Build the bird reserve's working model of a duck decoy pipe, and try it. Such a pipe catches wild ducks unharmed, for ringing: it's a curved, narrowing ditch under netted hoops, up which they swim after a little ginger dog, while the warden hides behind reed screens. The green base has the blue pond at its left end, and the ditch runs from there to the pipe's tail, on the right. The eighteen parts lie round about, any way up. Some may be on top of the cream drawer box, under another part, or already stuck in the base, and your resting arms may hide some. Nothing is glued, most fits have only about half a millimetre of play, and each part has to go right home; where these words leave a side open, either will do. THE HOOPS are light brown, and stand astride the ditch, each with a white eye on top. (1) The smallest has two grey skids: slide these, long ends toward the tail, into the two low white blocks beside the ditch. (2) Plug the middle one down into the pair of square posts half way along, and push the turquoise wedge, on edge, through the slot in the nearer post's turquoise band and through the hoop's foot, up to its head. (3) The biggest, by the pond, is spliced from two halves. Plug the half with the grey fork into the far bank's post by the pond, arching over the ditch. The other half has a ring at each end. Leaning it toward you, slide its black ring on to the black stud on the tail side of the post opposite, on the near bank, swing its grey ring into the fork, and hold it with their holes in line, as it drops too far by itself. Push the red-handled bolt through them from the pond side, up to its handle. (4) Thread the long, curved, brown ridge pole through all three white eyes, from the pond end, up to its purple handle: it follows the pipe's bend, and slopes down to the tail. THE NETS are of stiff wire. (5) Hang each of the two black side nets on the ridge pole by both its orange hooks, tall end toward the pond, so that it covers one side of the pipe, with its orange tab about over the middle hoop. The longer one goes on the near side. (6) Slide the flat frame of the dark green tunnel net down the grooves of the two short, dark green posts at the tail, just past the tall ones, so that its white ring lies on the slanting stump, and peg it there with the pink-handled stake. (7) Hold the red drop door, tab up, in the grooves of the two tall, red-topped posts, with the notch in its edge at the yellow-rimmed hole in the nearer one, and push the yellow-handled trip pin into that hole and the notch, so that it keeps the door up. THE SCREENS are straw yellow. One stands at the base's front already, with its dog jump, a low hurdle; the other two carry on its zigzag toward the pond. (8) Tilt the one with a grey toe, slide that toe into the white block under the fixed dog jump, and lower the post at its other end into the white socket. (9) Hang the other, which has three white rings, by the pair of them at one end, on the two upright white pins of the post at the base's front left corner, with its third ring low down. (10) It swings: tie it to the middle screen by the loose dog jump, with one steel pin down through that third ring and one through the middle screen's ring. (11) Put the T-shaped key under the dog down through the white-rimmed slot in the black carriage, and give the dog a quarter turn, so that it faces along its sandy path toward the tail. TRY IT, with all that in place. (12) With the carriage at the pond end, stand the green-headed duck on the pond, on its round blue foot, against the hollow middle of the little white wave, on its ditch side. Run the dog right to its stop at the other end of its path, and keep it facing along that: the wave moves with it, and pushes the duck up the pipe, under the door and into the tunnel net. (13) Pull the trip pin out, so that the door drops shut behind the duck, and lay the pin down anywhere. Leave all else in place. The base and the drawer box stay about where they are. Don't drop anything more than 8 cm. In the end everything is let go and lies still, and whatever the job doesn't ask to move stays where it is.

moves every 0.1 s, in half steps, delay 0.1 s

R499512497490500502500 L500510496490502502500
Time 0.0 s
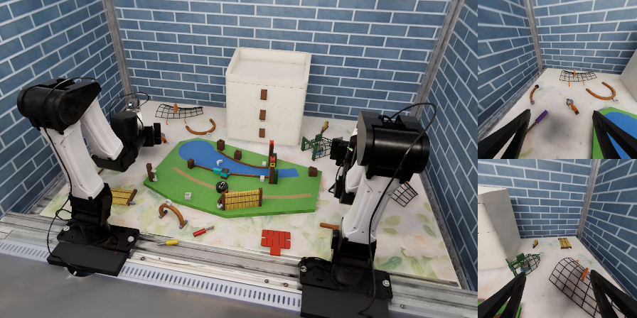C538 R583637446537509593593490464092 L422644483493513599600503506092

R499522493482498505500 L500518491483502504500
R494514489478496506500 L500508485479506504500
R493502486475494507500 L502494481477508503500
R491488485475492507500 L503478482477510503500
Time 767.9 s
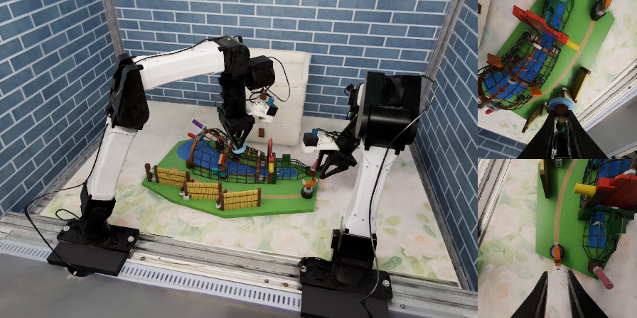C538 R557651428451587495485497599028 L500631437513599504550496414020

L502460636496430463490
L489466637497432466490
L478472636498432469490
L465482635497432472490
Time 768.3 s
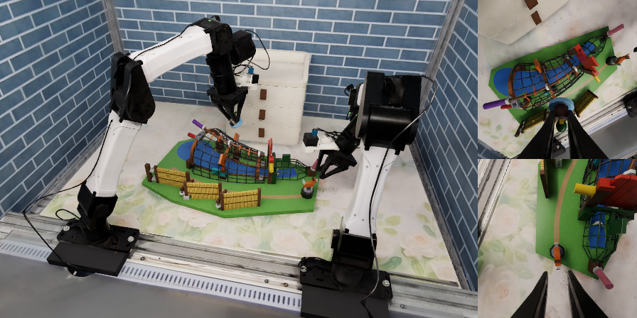C538 R557651428451587495485497599028 L496625459524597509578487439020

L456488638498432475490
L444498628495434481490
L436508618496438485490
L429518598491442490490
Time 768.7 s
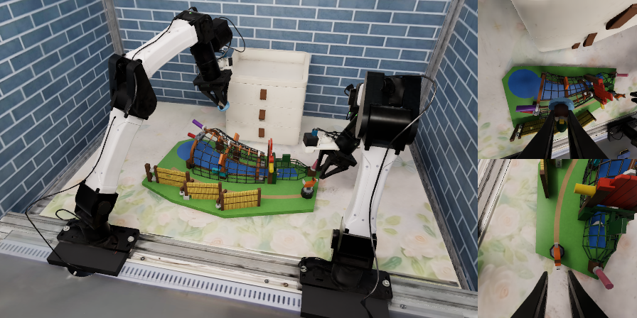C538 R557651428451587495485497599028 L485625482526595517593479471020

L425526583490446493490
L417538575486446496490
L408550571486444498490
L400566559480446502490
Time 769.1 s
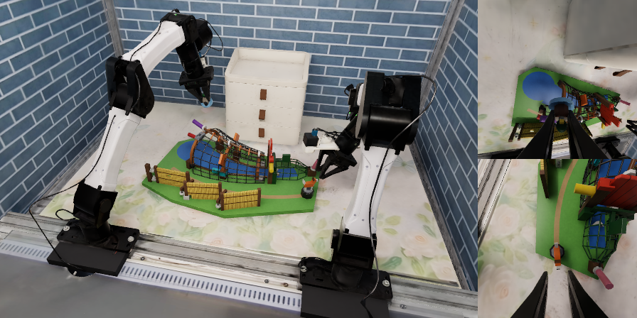C538 R557651428451587495485497599028 L470631494521597516598479501020

L396580549476450505490
L397598525473456508490
L399612502466462509490
L402612479466464509490
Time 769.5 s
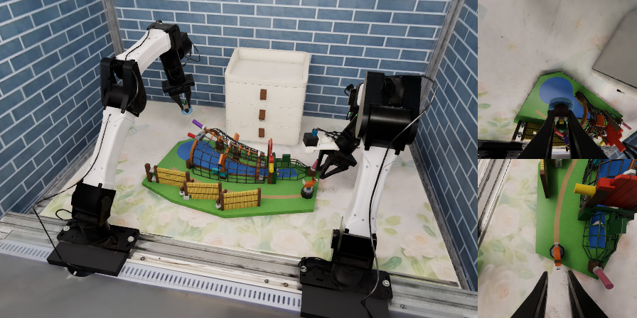C538 R557651428451587495485497599028 L454643498513599506595485526020

L406594477471464507490
L403580473473460506490
L400558474477456503490
L414530491489460500490
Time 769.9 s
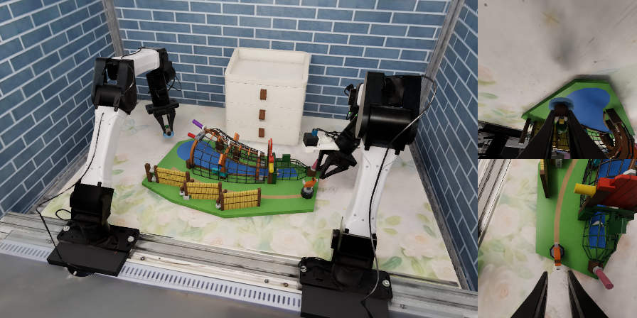C538 R557651428451587495485497599028 L434663491508598483587501549020

L433512504496468498490
L467496510503482497490
L492492509505492498490
L506492507506496496490
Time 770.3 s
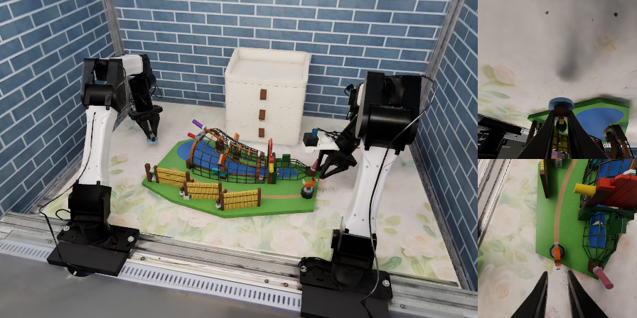C538 R557651428451587495485497599028 L424665491509598481579504561020

L508492506506498496490
L508492506506500496490
L507492503505500498490
L506492502
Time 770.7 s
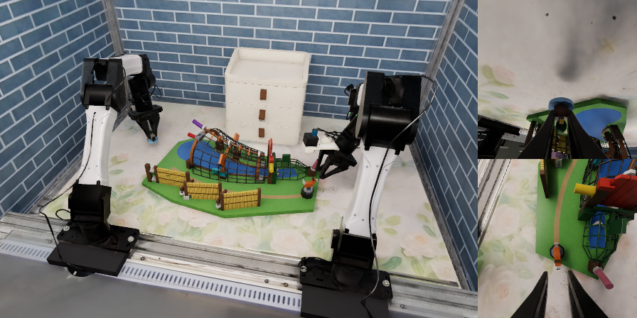C538 R557651428451587495485497599028 L424665491510598482578503562020

L504492500
L504488502
L502488501
L501488503
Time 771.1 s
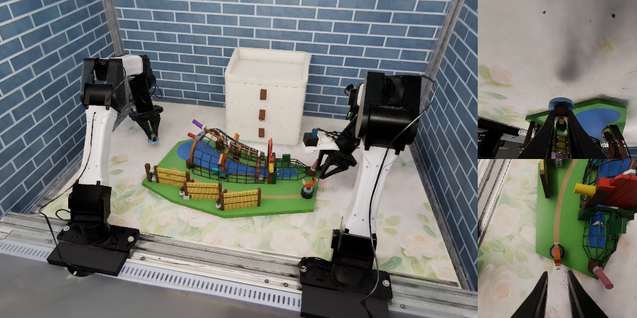C538 R557651428451587495485497599028 L425665491511598482579502562020

L500494500
hold
hold
hold
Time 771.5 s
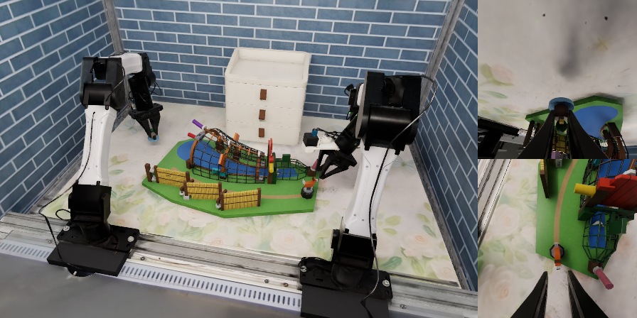C538 R557651428451587495485497599028 L425664491511598483579502562020

R497512503501496498500
R491520505503494499500
R491528507503492497500
R491524507503492497500
R491524505503494499500
R493524501501494498500
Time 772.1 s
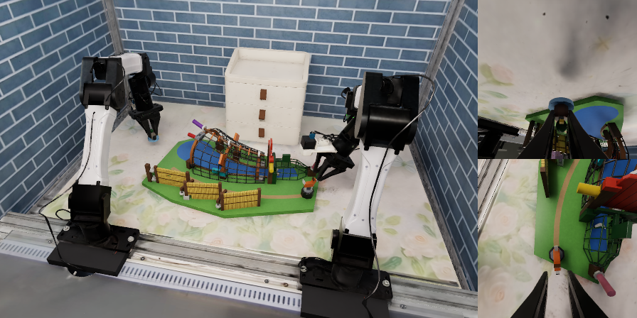C538 R556653428451587495482495598028 L425664491511598483579502562020

R492526499498494499500
R491526500498492499500
R491528500496492498500
R492526499496494498500
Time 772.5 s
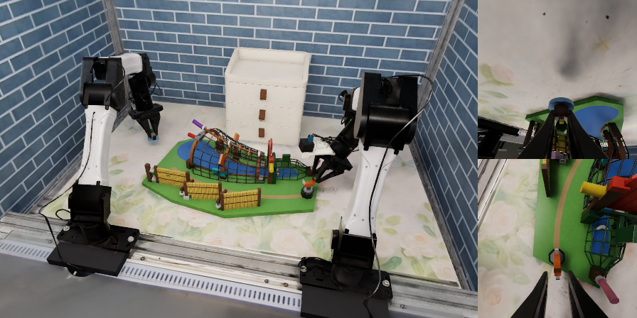C538 R554655427451587495479494598028 L425664491511598483579502562020

R496522498
R498518499
R500514500
R500514500
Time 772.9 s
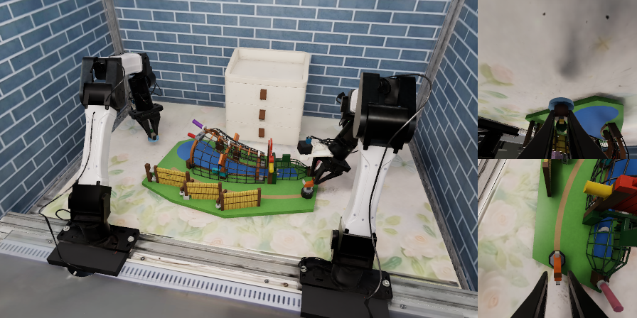C538 R554656427451587494478495598028 L425664491511598483579502562020

R500514500
R500514500
R500510500
R500504500
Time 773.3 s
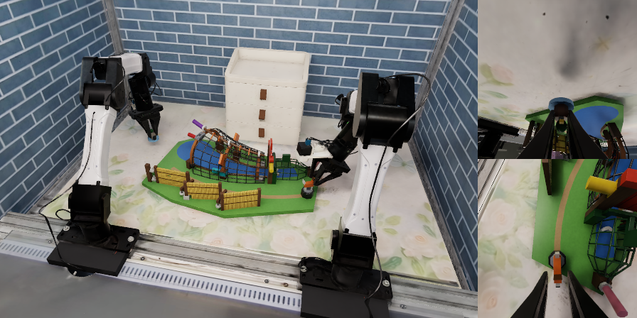C538 R554658427452587492478496597028 L425664491511598483579502562020

hold
hold
R500500500499500502472
R500500500499500502472
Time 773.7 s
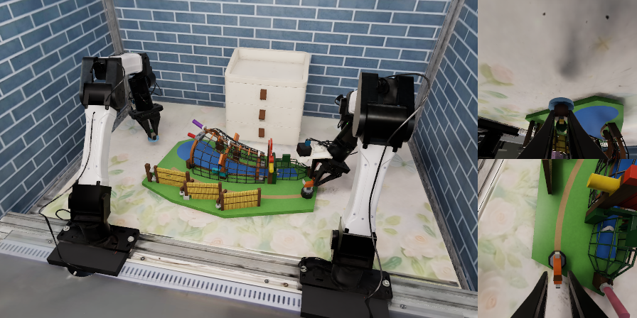C538 R554658427452587492477496597012 L425664491511598483579502562020

R500500500499500502489
R500500500499500502491
R500498500499502502491
R500498500500502500491
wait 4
R494500499497506501491
R487498499497510501491
R486500498497510501491
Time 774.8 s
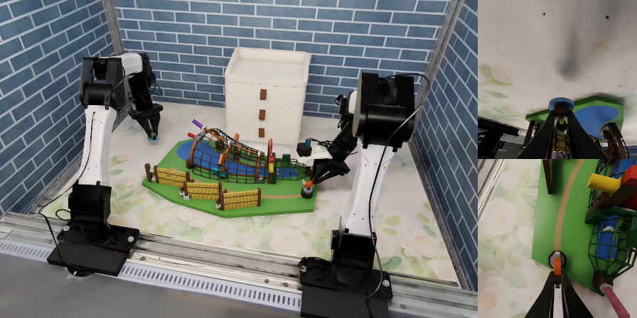C538 R554658427452587492478497598010 L425664491511598483579502562020

R482500497500510500491
R477500497500510500491
R477500497501510498491
R477500497501510498491
